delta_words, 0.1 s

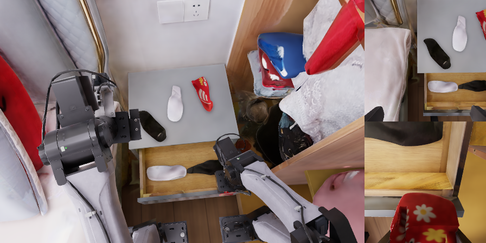R 148 825 110, 1 100 -6, 99 0 10, 55. L -173 518 216, -6 86 50, 100 1 10, 92. Camera 844, -2 92 39, 100 2 0

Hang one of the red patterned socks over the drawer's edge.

R left 1 down 24 away 13 tipaway 2 close 4 L right 0
